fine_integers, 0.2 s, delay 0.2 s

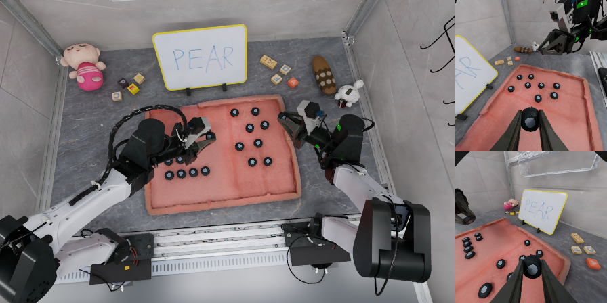R 331 -218 158, 67 72 -19, 73 -69 -2, 28. L 283 5 172, 37 -83 -41, -92 -39 -5, 28. Camera 26 -27 827, 30 -2 -95, -8 -100 0
33101,-21833,15799,-19257,-8120,-15804,2781,28306,479,17198,18505,-12685,12460,2768

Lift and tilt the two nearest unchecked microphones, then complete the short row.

33102,-21834,15798,-19257,-8115,-15803,1741,27872,6064,7009,22451,-16801,5447,1696
